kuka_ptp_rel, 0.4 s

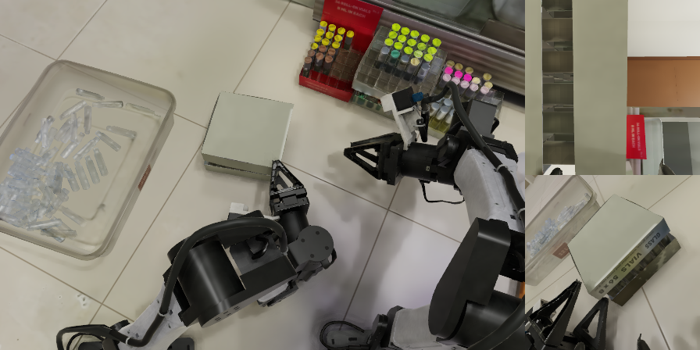R joints -21 90 54 -43 -66 -36, 319 -175 150, 42 82 -39, 57 -57 -59, 28. L joints -63 127 41 78 -75 -97, 312 -44 74, 98 21 -2, 3 0 100, 55. Camera -19 0 845, 39 -2 -92, -4 -100 0

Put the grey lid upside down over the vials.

R: GRIP(28.4)
L: PTP_REL {A1 -4.12, A2 -2.49, A3 0.35, A4 -6.02, A5 -3.73, A6 -2.90}
L: GRIP(54.8)
